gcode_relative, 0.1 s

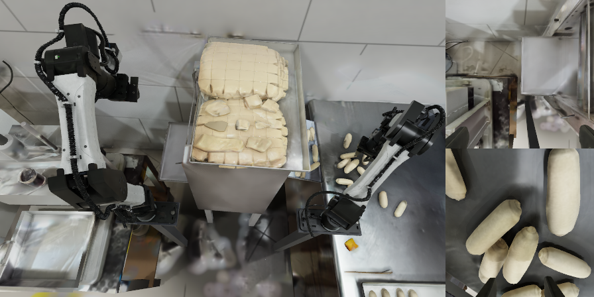R 315 -546 70, -5 7 -100, -52 -85 -3, 40. L 273 363 487, 45 2 -89, 1 -100 -2, 94. Camera -183 43 1047, 46 2 -89, 5 -100 0

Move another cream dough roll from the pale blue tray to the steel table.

T1 G91 G1 X-2.6 Y7.7 Z1.0 A0.6 B0.2 C-0.7 S41.1
